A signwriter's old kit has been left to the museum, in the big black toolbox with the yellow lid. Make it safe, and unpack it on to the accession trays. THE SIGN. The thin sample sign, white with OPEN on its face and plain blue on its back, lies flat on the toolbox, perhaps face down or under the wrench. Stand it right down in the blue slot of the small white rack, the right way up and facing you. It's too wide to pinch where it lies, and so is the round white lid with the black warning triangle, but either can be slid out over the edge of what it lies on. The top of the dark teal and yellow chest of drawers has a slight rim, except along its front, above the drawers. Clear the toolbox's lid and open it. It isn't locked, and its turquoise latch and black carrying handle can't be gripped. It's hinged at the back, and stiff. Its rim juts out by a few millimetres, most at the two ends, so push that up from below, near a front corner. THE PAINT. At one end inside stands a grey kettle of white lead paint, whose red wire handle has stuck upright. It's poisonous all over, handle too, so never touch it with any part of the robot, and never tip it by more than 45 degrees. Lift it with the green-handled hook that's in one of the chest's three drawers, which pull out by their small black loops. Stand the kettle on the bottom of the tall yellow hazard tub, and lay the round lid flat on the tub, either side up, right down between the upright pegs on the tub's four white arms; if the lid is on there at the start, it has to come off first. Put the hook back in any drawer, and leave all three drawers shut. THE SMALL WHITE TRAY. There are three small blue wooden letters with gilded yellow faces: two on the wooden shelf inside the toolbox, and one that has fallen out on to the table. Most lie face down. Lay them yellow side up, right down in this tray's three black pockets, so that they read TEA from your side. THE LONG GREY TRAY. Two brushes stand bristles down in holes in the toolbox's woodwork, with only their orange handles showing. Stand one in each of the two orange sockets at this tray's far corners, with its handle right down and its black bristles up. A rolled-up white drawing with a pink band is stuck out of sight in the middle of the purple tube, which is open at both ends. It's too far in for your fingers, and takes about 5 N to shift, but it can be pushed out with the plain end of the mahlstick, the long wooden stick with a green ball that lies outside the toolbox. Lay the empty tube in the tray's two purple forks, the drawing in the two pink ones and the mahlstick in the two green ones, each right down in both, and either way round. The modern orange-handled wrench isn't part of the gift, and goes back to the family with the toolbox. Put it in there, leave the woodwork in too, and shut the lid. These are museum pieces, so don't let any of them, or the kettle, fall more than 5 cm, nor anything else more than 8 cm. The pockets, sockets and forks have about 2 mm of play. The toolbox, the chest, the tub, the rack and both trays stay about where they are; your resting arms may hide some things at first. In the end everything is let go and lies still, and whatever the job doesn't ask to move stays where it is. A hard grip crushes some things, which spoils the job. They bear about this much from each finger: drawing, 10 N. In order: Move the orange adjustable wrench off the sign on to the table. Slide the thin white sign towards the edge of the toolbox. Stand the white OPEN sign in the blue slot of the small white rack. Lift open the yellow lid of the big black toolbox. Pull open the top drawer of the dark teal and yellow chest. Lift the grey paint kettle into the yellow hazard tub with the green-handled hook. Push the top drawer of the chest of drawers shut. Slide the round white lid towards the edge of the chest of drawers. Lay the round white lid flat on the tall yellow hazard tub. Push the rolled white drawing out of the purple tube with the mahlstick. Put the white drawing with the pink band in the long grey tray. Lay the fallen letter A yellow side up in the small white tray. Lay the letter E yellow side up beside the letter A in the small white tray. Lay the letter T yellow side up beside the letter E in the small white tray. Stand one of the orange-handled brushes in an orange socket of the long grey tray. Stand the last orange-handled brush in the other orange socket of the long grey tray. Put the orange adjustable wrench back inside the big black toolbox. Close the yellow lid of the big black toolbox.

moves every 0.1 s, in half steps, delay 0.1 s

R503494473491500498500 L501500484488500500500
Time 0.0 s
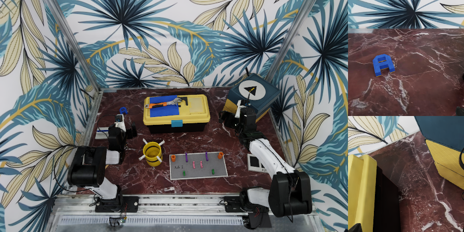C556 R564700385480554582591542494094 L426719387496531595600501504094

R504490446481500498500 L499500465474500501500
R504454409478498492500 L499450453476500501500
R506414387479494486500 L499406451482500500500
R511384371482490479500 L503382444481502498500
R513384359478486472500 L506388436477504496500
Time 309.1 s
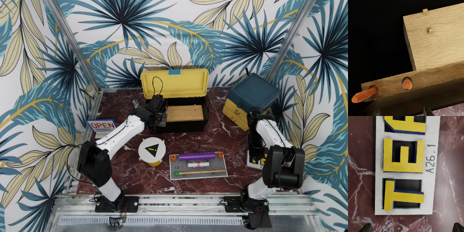C556 R598724341525595483481488403076 L476702382509583555598501482037

R504544501528526519500
R504544509523516514500
R502542518518508509500
R500540520513502506500
R501540516509502504500
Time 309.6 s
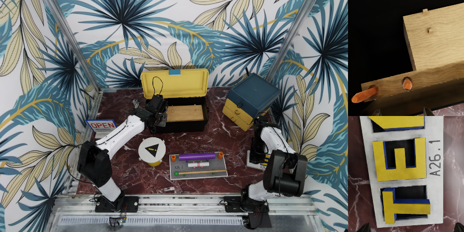C556 R600730340518598492470498405077 L476702382509583555598501482037

R502542508505500505500
R503542504
R502540502
R500536502
R500534500499498504500
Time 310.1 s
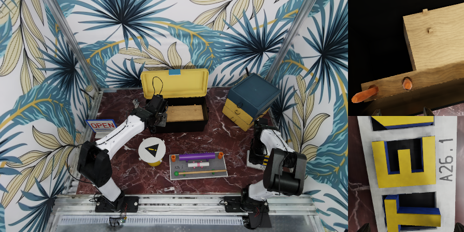C556 R600734341517598495469501405077 L476702382509583555598501482037

R500534498
R499532496
R497528495
R497522496
R497520496
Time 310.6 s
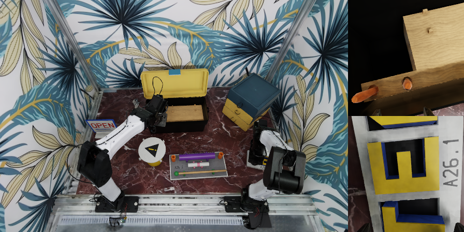C556 R601737341517598495469501405077 L476702382509583555598501482037

R498518498
R497518496
R497518496497498505500
R497516496
R498510498
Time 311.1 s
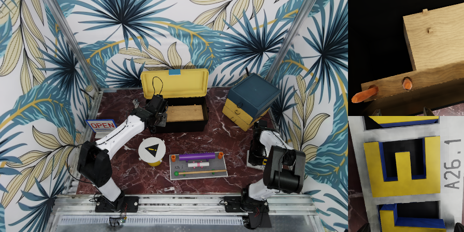C556 R601739340516599494469499405077 L476702382509583555598501482037

R498504500
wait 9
R498504500500500500494
R498504500500500500494
R498502500498500500488
R498502498498500500488
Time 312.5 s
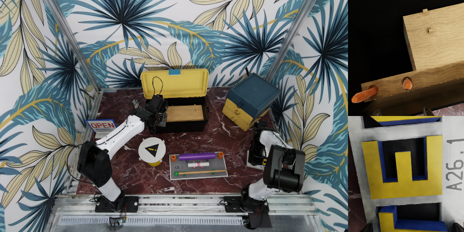C556 R601739341516599495469500405071 L476702382509583555598501482037

R498502498498500500488
R498502498498500500488
R498502498498500500488
R498502498498502500488
R500502498498502500488
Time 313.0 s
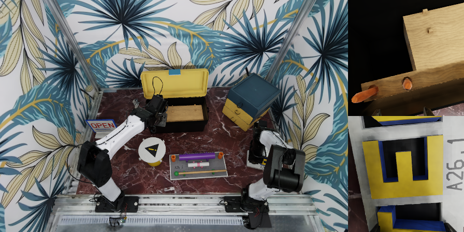C556 R601739341516599495469500405056 L476702382509583555598501482037

R500502498498502500494
R500502498498500500494
R500502498498500500494
R500502498498500500504
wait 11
R497498496
R499492494
R502486489494498499500
R506480487491496496500
R507478482484488491500
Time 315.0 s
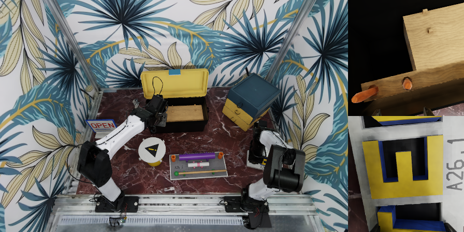C556 R601739340516599494470499405056 L476702382509583555598501482037

R509476482481482485500
R513474483478478482500
R515474483476476480500
R516476487480482483500
R515478491487488486500
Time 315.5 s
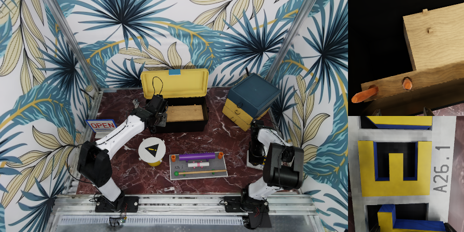C556 R600738338521597485478490403056 L476702382509583555598501482037

R513480491492494489500
R513480493494496489500
R513480495496496491500
R514480497496496491500
R514482497498498490500
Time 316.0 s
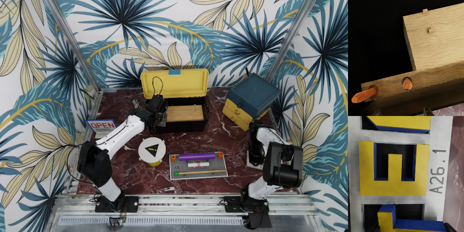C556 R601737337523596482481486403056 L476702382509583555598501482037

R510486500498498492500
R505492503
R499494506
R497498507
R497498505
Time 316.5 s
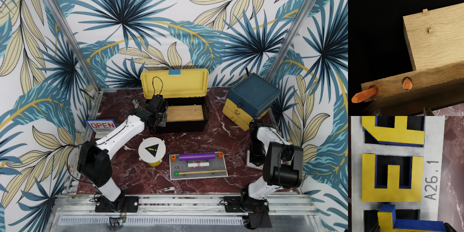C556 R603736336527594480482485403056 L476702382509583555598501482037

R497498505
R497498505
R497500505
R497500505
R496502503
R496502503
R496502503
hold
R498500509502506498500
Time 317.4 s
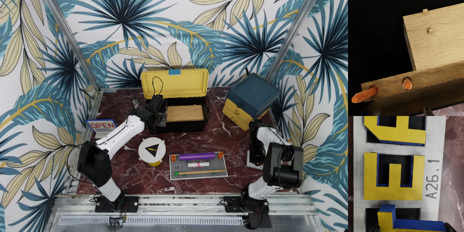C556 R602735336527594481482486403056 L476702382509583555598501482037

R496500513503512495500
R496500513501512494500
R498504509499512494500
R499508504495512493500
R499508504493510493500
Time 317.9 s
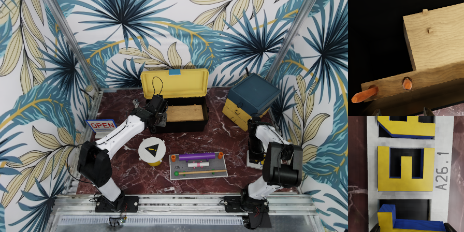C556 R601734340528595484478490403056 L476702382509583555598501482037

R500508500493508493500
R505508493493506493500
R507506486491506496500
R507506486491504496500
R507506486491504496500
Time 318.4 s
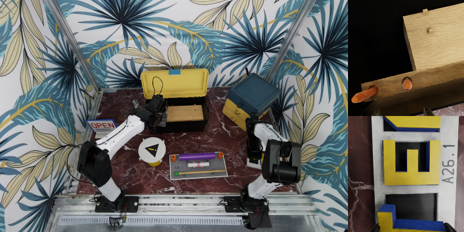C556 R600734342528595484476491403056 L476702382509583555598501482037

R507506486491504496500
R508506488493504495500
R507502493495502497500
R505500495
hold
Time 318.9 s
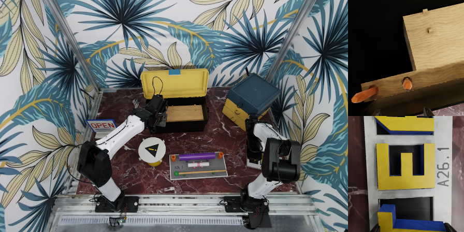C556 R601735340529594480475488404056 L476702382509583555598501482037

hold
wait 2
R500506500
R502510498498500498500
R502514498
R502518500
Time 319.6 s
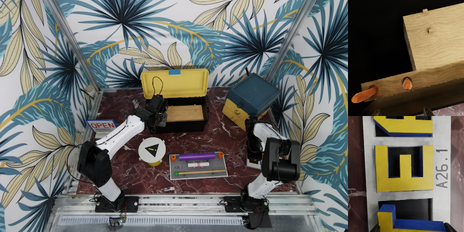C556 R601736340530593479475486404056 L476702382509583555598501482037

R502518500
R502520502
R500518498
R500516498
R498510500
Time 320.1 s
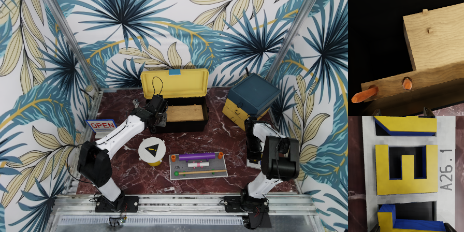C556 R601737341530593479475486404056 L476702382509583555598501482037

R496510503
R495508507
R494508509
R492508512
R491508516
R491508516
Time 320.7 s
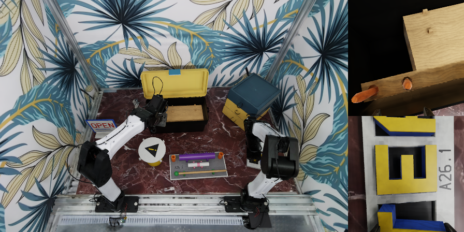C556 R601737341532592477474485405056 L476702382509583555598501482037

R491508516505500503500
R491510514507500505500
R491510514507500505500
R493510516507500505500
R493510514507500505500
R493510514507500505500
R493510514507500505500
R492508512505500505500
R492508512505500505500
R494508509
R494508509
R494508509
R494506509
R494506509
R496506509
R494506509
R494506509
R494506509
R496506509
R495506507
R494508509
R492508512
R493510514
R491510514
R491510514
R491510514
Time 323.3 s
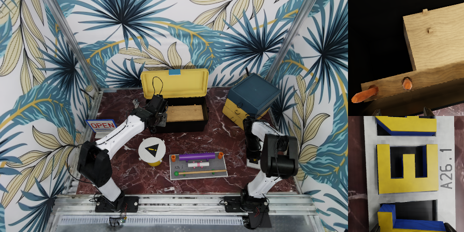C556 R601737341532592477474485405056 L476702382509583555598501482037

R491510514
R491510514
R491510514
R491510516505500503500
R491510514505500503500
R491508514505500505500
R491508516505500505500
R491508516505500505500
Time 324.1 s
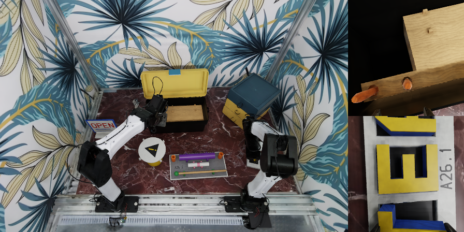C556 R601737341533591476473485405056 L476702382509583555598501482037

R491508514505500505500
R491508514505500505500
R491508514505500505500
R489508516505500505500
R487508519505500505500
R487508519505500505500
R488508521505500505500
R489508516505500505500
R489506516505500505500
R489506514505500505500
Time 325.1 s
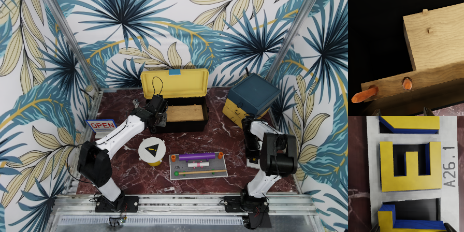C556 R601738342533591476473485405056 L476702382509583555598501482037

R489506514505500505500
R489506514505500505500
R489506514505500505500
R491506514505498505500
R491506514505498507500
R491506514504498507500
R489506514505500505500
R491506514505500505500
R491506514505500505500
R491506514504498507500
R491506514504498507518
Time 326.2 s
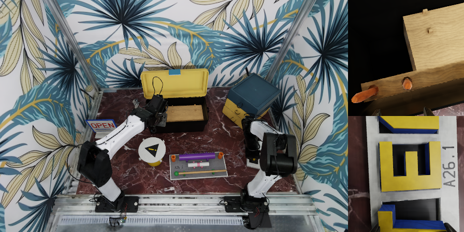C556 R601738342533591476473485405056 L476702382509583555598501482037

R491506514505498505518
R491508514505500505513
R496504501
R500498492
R502498489
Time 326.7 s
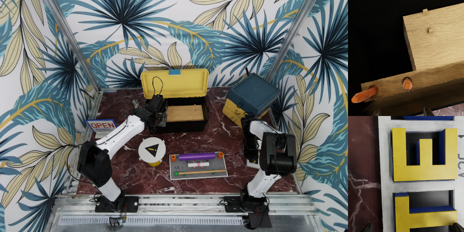C556 R599739345531593480474488404073 L476702382509583555598501482037

R502498491
R501498494
R501498494
R501498494
R500492492496500501500
R500486490
R500482490
R502476489
R506466487493500497500
R507456486493500495500
R504442481491500496500
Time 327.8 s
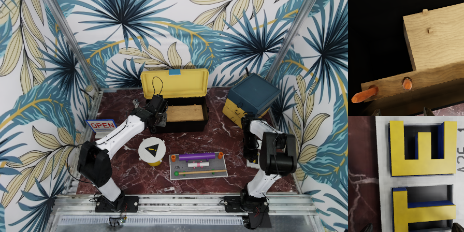C556 R598738345528594480474487404073 L476702382509583555598501482037

R499432476489502496500
R494420489495500495500
R489410506503498493500
R493426504503498493500
R500448492501498494500
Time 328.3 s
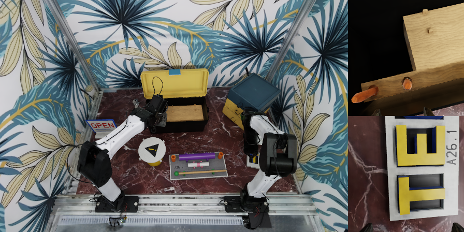C556 R596730348528594480474487404073 L476702382509583555598501482037

R506466478495500495500
R508472478495500495500
R506472480497500495500
R507472484499500494500
R508476488
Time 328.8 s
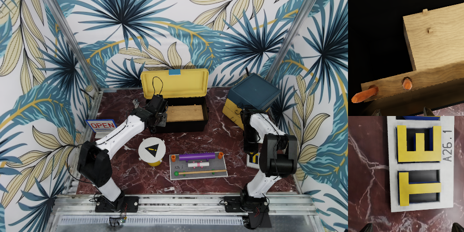C556 R595727347528594479474486404073 L476702382509583555598501482037

R509482492
R507490496
R506496501
R505498503
R503500504
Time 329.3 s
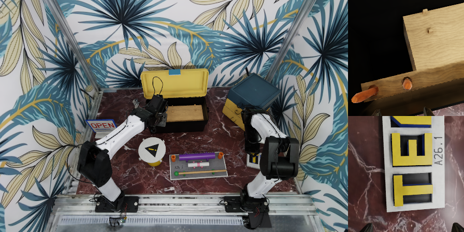C556 R596724346530593479474486404073 L476702382509583555598501482037

hold
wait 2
L506514509
L512528518502500498500
L512528518
L510534518
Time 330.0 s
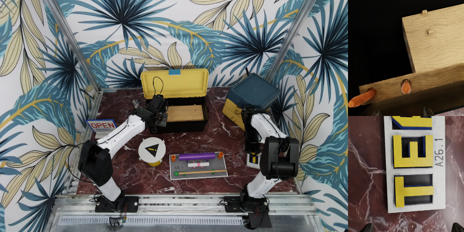C556 R596724346530593479474487404073 L477704383509582556598501482037

L509532516
L507528513
L506528511
L504526509
L504526509
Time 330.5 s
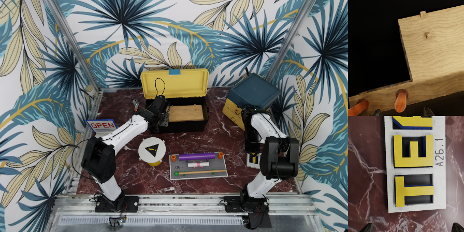C556 R596724346530593479474487404073 L478707386510582557598501482037

L502524508
L499526506
L499526506
L498528509496502503500
L499528506
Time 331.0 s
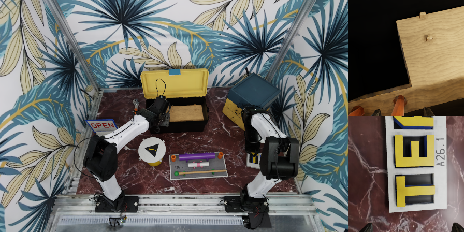C556 R596724346530593479474487404073 L479709387510582557598500482037

L497522505
L498518498
L495518497495502503500
L497518496495502503500
L497518495495502503500
L497516495495502503500
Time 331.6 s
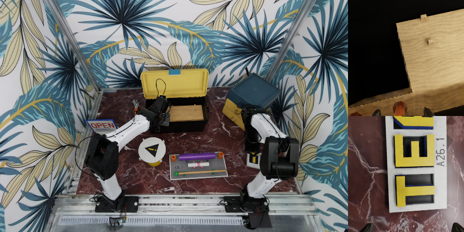C556 R596724346530593479474487404073 L479710389510581557598500482037

L496514493495502503500
L496514493495502503500
L496514491495502503500
L496514491495502503500
L496514491495500503500
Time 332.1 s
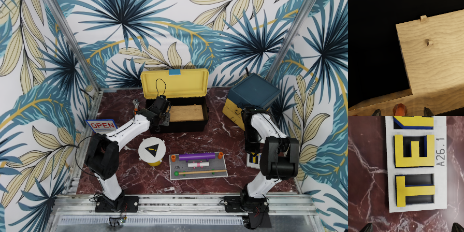C556 R596724346530593479474487404073 L479711389511581558598500481037

L496512491495500503500
L496512491495500503500
L496512493
L496510493
L496510493
L496510493
L496510493
L496510493
L497510495
L497510495
L497510495
L497510495
L497510495
L494514491496500501463
L494518489496500501463
L492516489496500503484
L496516489496502501491
L498516488494502501491
